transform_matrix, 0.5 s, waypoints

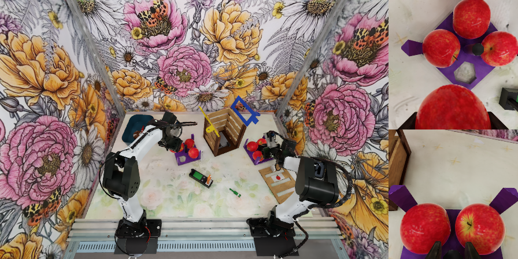R 413 -351 70, 79 26 -55, 31 -95 1, 25. L 361 164 132, 23 -18 -96, -42 -90 7, 63. Camera -138 63 879, 64 -1 -77, 0 -100 1
right matrix: 0.522 0.309 0.795 0.413 0.175 -0.951 0.255 -0.351 0.835 0.006 -0.551 0.070; gripper: 0.025
left matrix: 0.877 -0.422 0.231 0.361 -0.387 -0.904 -0.182 0.164 0.285 0.070 -0.956 0.132; gripper: 0.063

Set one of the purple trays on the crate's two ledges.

right matrix: 0.536 0.305 0.787 0.412 0.172 -0.952 0.252 -0.351 0.827 0.000 -0.563 0.068; gripper: 0.005
left matrix: 0.881 -0.438 0.179 0.361 -0.427 -0.899 -0.094 0.125 0.202 0.006 -0.979 0.109; gripper: 0.058
